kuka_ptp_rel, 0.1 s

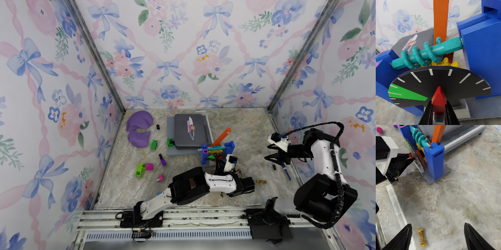R joints -32 80 69 -81 -44 -92, 250 -320 210, 34 61 -71, 87 -50 -1, 68. L joints -77 136 97 -45 -76 -62, 262 -93 91, 95 20 -24, 10 -92 -37, 15. Camera -116 85 900, 62 -1 -78, -1 -100 0

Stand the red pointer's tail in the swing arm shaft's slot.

R: GRIP(68.5)
L: GRIP(28.3)
